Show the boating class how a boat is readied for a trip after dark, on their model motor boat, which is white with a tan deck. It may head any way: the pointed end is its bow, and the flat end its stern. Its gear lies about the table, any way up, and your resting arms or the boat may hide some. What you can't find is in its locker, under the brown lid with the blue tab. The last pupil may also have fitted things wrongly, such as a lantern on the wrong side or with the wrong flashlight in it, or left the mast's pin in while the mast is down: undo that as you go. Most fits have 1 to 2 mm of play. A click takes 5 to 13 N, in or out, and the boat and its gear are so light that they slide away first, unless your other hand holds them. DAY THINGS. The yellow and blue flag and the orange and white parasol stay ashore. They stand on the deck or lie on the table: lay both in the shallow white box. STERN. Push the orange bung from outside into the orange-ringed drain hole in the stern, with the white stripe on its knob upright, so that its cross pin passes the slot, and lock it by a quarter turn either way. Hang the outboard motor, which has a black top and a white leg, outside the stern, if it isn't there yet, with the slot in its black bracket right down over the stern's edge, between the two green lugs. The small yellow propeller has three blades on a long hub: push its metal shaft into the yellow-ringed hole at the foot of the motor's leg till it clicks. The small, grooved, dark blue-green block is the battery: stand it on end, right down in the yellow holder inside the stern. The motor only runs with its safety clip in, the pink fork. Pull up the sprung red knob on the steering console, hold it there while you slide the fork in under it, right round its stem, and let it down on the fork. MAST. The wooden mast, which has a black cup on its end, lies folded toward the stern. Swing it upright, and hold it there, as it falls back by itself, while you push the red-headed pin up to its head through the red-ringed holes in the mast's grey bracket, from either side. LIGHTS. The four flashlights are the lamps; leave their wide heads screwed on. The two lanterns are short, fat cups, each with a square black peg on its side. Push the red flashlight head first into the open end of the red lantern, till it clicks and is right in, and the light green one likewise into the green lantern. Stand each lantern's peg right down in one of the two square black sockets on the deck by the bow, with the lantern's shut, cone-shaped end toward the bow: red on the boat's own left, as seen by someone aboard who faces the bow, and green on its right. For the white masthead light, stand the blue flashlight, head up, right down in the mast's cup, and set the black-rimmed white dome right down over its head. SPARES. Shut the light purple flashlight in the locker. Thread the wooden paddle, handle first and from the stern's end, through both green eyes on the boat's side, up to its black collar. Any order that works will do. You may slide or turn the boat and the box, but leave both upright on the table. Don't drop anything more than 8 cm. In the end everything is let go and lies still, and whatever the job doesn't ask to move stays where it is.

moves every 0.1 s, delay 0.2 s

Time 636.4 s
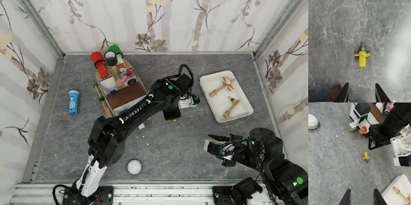C563 R546659290443564552526454585031 L518693328518597514519511402040

L496517500499501506500
L495515501499501506500
L494512501499501505500
L493509500499501505500
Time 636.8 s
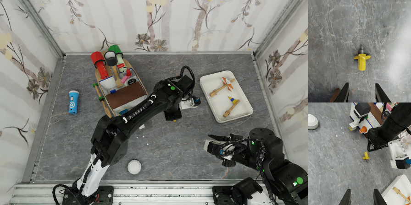C563 R546659290443564552526454585031 L519696328516598513518510402040

L493507500499500505500
L493507500499500505500
L492508499499500505500
L491509497498500505500
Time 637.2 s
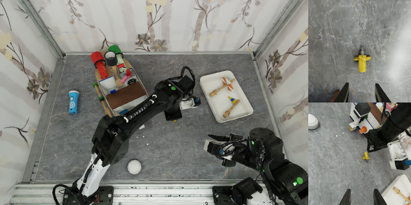C563 R546659290443564552526454585031 L520696329516598514517511402040

L492507497498500504500
L494505497499500503500
L495504498
L497503498
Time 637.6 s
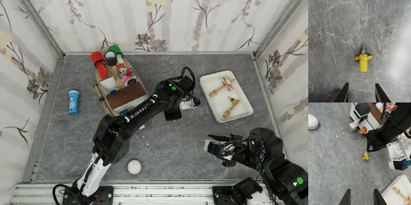C563 R546659290443563552526454585031 L519697329514598513517511402040

L498501499
hold
hold
hold
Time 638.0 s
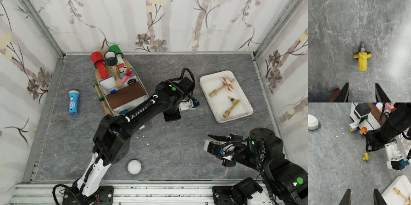C563 R546659290442563552526455585031 L517698328512599513517511402040

hold
L501498500
L503508501499499500500
L505516502499498501500
L506522503499497501500
L507524503499496501500
L507521503499496500500
L506517503500497499500
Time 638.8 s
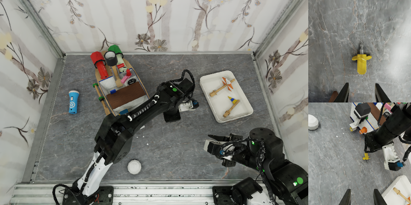C563 R546659290442563552526455585031 L517702328510599511517509402040

L505515502
L505514502
L505513502
L505514502
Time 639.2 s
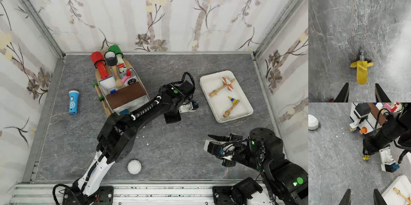C563 R546659290442563552526455585031 L518706329509599511518509402040

L504514501
L504511501
L503508501
L503506501
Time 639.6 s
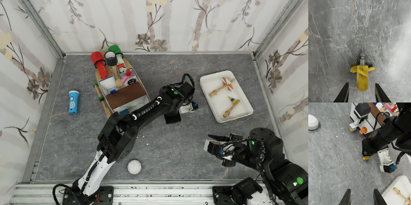C563 R546659290442563552526455585031 L519709329510599511518509402040

L503505501
L503505500
L502505500
L502504500
L502502500
